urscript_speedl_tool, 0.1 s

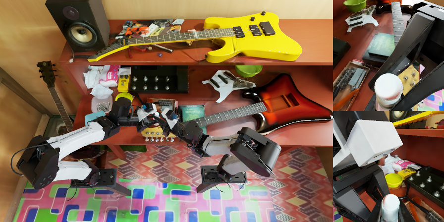R -52 747 376, -81 1 58, 58 -1 81, 21. L -62 781 377, 84 47 26, 28 4 -96, 28. Camera 931, -1 88 47, 100 1 0

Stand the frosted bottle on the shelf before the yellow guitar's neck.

speedl(in_tool([0.023, -0.010, 0.010, 0.03, 0.06, -0.07]), a=5) # right
rq_move(226) # right
speedl(in_tool([0.000, -0.003, 0.005, 0.01, -0.02, -0.13]), a=5) # left
rq_move(100) # left
